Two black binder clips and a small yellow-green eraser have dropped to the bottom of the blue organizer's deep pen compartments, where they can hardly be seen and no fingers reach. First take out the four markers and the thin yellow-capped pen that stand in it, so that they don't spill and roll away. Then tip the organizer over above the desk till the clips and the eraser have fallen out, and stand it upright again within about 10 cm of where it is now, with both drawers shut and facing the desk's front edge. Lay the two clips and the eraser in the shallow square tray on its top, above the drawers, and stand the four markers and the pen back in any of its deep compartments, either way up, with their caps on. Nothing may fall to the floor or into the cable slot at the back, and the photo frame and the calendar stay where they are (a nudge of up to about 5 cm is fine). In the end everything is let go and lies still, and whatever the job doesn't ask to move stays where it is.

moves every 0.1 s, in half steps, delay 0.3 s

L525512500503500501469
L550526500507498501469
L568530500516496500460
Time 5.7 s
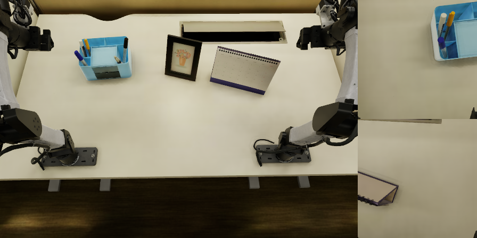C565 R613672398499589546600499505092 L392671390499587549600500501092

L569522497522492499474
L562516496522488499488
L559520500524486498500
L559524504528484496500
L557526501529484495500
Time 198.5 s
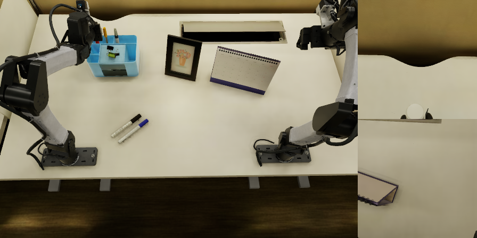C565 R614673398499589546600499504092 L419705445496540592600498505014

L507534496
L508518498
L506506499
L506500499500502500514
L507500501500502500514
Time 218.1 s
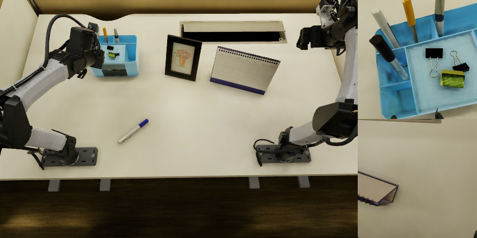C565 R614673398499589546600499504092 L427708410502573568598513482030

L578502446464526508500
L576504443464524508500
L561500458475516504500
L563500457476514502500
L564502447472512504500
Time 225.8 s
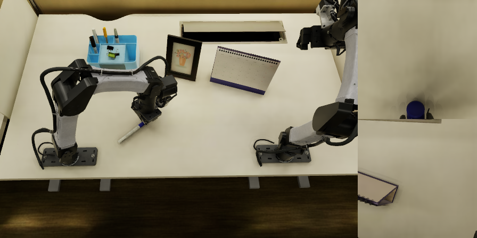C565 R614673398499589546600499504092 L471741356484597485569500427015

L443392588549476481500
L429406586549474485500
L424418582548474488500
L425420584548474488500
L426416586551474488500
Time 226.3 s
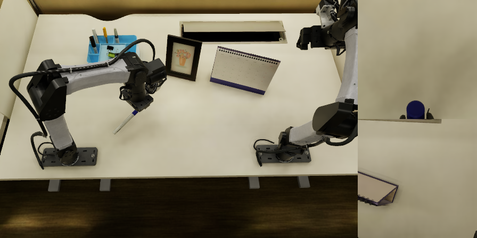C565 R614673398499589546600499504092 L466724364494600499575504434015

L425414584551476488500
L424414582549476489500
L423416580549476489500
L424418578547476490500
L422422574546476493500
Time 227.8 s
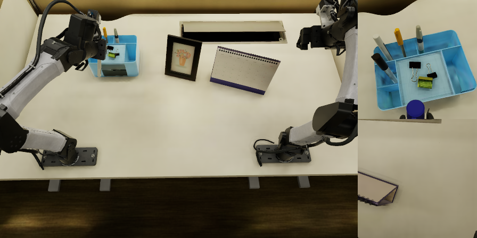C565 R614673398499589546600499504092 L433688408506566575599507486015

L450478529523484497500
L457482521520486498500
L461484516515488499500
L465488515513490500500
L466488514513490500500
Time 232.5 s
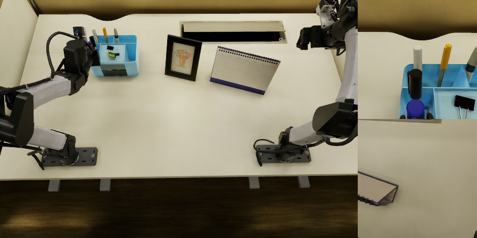C565 R614673398499589546600499504092 L418709420496539592600499505015

L508512498497502499514
L506512499497502499514
L506512499497502499508
L507514496
L507514496
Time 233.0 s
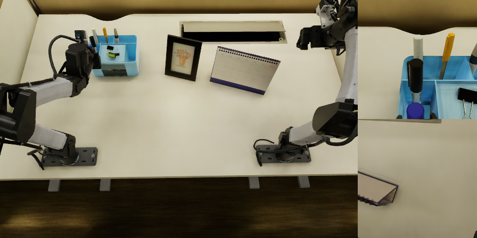C565 R614673398499589546600499504092 L418712420496540592600499505024

L507514496
L509496484499502498500
L510478467
L515450451499502498506
L522420445502502495506
L539414454490506494524
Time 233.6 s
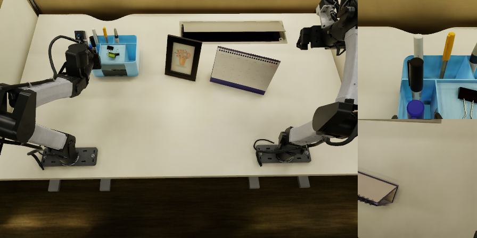C565 R614673398499589546600499504092 L418712419495541591600499505028

L552404470483506493521
L565394485479508491530
L566396487478508489522
L561408492478506489527
L560422493478506489517
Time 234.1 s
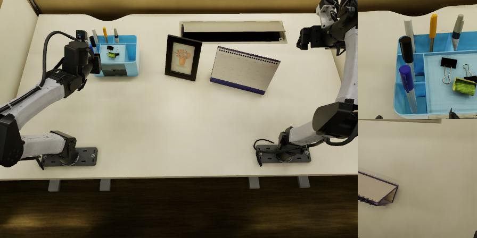C565 R614673398499589546600499504092 L423704407498555583600504500060

L546448498487504489508
L533464502498504488500
L522482502499502489500
L518488499498502492500
L518486499499502494500
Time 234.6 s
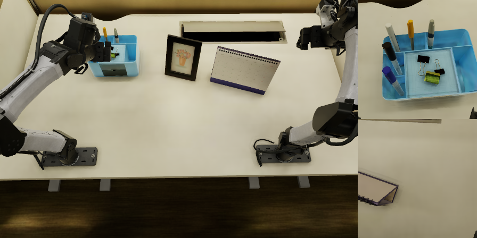C565 R614673398499589546600499504092 L431690404501568574600503496091

L518484499501502493500
L517484502501502493500
L517484502501502493500
L517484502501502493500
L517484502501504493500
L517484502501504493500
L516488500
L513490500
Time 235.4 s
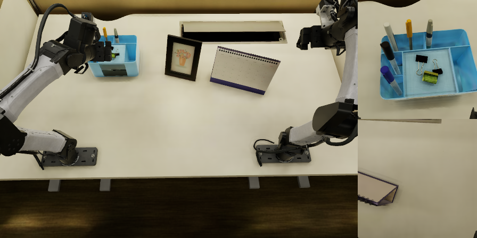C565 R614673398499589546600499504092 L432690404502568573600502496091

L512490501
L512490501
L512490501
L512490501
L512488501
L509492500
L506496499
L504500498
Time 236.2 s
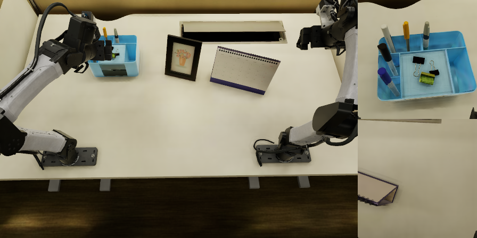C565 R614673398499589546600499504092 L433689404503568573600500495091

L504500498
L504500498
L504498498
L504500498
L504498500
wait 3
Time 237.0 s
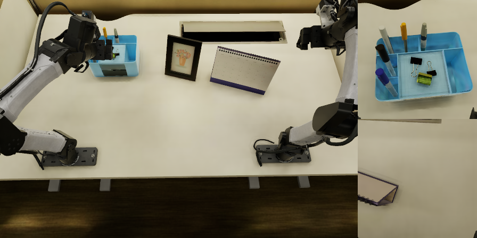C565 R614673398499589546600499504092 L433688404504568573600499495091

hold
hold
hold
hold
hold
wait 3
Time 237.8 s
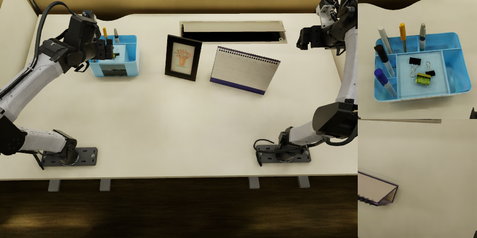C565 R614673398499589546600499504092 L434688404505568573600499495091

hold
hold
hold
hold
hold
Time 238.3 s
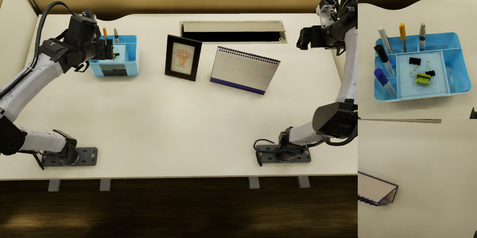C565 R614673398499589546600499504092 L434688404505568573600499495091

hold
hold
hold
hold
hold
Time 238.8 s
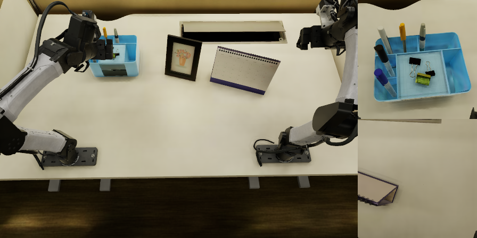C565 R614673398499589546600499504092 L434688404505568573600499495091

done
